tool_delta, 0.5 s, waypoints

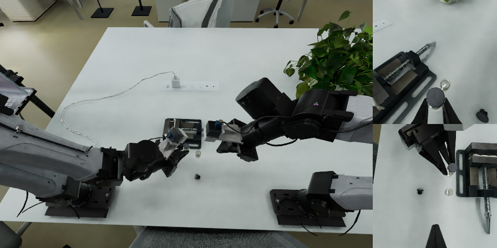R 94 428 194, -57 82 0, 1 0 100, 0. L -16 494 224, 73 47 50, 57 0 -82, 20. Camera 563, -1 83 56, 100 1 0

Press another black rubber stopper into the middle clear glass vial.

R497499498498494504500 L482476490550497478487
